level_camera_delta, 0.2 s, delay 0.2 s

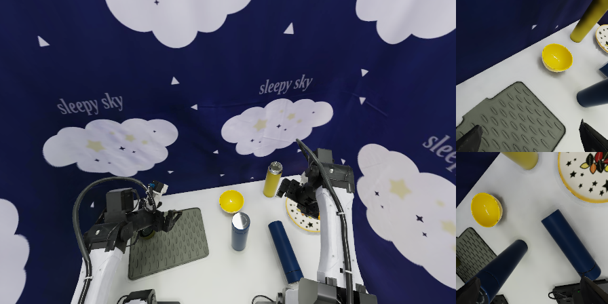R 211 586 331, -17 95 28, 85 28 -44, 92. L -209 621 327, 46 63 62, 86 -17 -47, 92. Camera 865, 0 72 70, 100 0 0

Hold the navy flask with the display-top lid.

R480516501483530528500 L567533487520538480500
